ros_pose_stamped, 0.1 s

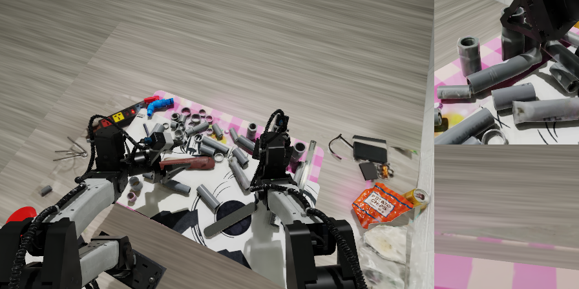R 492 14 83, 86 17 -49, 20 -98 0, 37. L 297 211 144, 71 -66 -26, -68 -73 -1, 65. Camera 57 -16 813, 41 21 -89, 45 -89 0
right_pose: {position: {x: 0.4924, y: 0.0145, z: 0.0834}, orientation: {x: -0.858, y: -0.086, z: -0.504, w: 0.050}}
right_gripper: {position: 0.0371}
left_pose: {position: {x: 0.2974, y: 0.2106, z: 0.1441}, orientation: {x: 0.736, y: -0.293, z: 0.569, w: 0.219}}
left_gripper: {position: 0.0652}

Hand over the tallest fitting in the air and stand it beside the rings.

right_pose: {position: {x: 0.4903, y: 0.0139, z: 0.1081}, orientation: {x: -0.854, y: -0.084, z: -0.510, w: 0.054}}
right_gripper: {position: 0.0001}
left_gripper: {position: 0.0656}
